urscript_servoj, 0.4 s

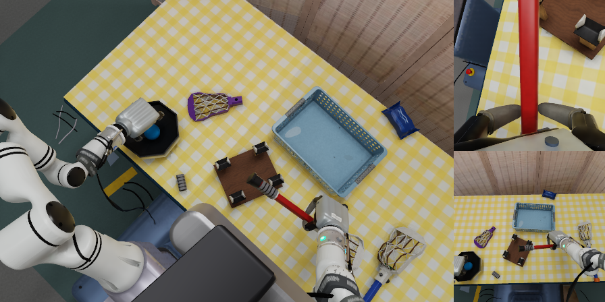R joints 64 -57 26 -111 38 36 -79, 384 -145 152, -42 30 -85, 90 25 -36, 17, tips -10 80 127, -9 121 133, -15 89 80, -33 88 75, -52 93 72. L joints -16 -67 -2 -118 51 72 54, 289 372 76, 1 0 -100, 100 3 0, 72, tips -7 57 130, -6 147 139, 5 90 80, 22 91 75, 41 97 72. Camera 210 -18 1110, 17 16 -97, 67 -74 0
servoj([1.1193, -0.9962, 0.4556, -1.9358, 0.6684, 0.6286, -1.3815]) # right
rq_move(211) # right
set_thumb([-0.010, 0.080, 0.127]) # right
set_index([-0.009, 0.121, 0.133]) # right
set_middle([-0.015, 0.089, 0.080]) # right
set_ring([-0.033, 0.088, 0.075]) # right
set_little([-0.052, 0.093, 0.072]) # right
servoj([-0.2863, -1.1721, -0.0289, -2.0559, 0.8938, 1.2504, 0.9409]) # left
rq_move(67) # left
set_thumb([-0.007, 0.057, 0.130]) # left
set_index([-0.006, 0.147, 0.139]) # left
set_middle([0.005, 0.090, 0.080]) # left
set_ring([0.022, 0.091, 0.075]) # left
set_little([0.041, 0.097, 0.072]) # left

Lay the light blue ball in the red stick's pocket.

servoj([1.1370, -0.9911, 0.4461, -1.9318, 0.6708, 0.5903, -1.4120]) # right
rq_move(255) # right
set_index([-0.008, 0.121, 0.133]) # right
rq_move(74) # left
